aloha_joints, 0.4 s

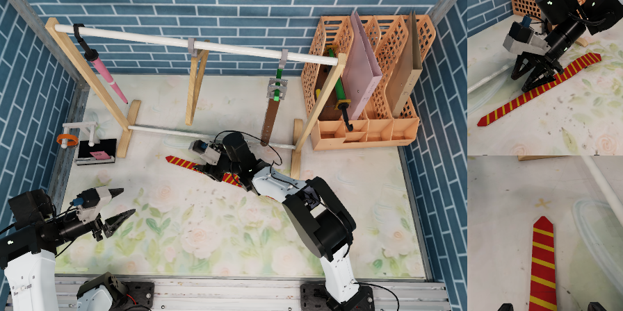R joints 38 127 74 18 -31 -20, 390 95 62, 26 83 -50, 96 -30 1, 45. L joints 29 56 46 -64 68 72, 216 246 230, 54 -76 -35, -82 -58 0, 60. Camera 53 -17 922, 38 0 -92, 1 -100 0
[0.505, 0.977, 0.802, -1.109, 1.191, 1.257, 0.65, 0.661, 2.212, 1.292, 0.306, -0.535, -0.342, 0.50]

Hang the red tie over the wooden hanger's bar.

[0.505, 0.977, 0.802, -1.109, 1.191, 1.257, 0.65, 0.702, 2.343, 1.382, 0.388, -0.469, -0.287, 0.51]
